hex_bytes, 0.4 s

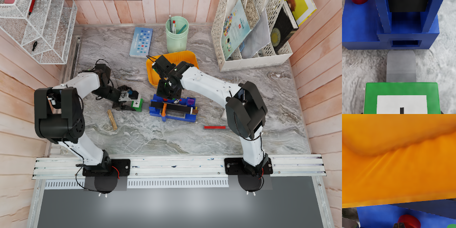R -36 761 328, -28 96 5, 95 29 -15, 0. L -175 775 296, 67 74 -10, -17 2 -99, 56. Camera 808, -1 95 30, 100 1 0

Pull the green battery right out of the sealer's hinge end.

800800800800800800FFF7FF80980080080080082B
